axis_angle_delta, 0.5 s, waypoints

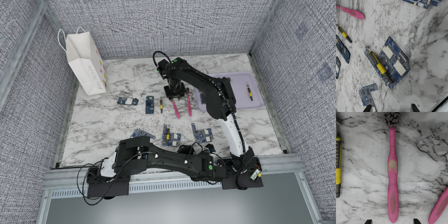R 357 -31 79, -2 -1 -100, 21 -98 0, 35. L 70 -48 101, 69 14 -71, -65 -31 -69, 33. Camera -169 23 902, 48 -1 -88, -6 -100 -2

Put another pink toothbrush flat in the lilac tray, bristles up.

right position: 0.2 0.1 -5.7; rotation: 0.49 -0.68 0.54 1.5; gripper: 3.6
left position: 0.0 0.1 0.0; rotation: 0.77 -0.48 -0.41 0.3; gripper: 3.4
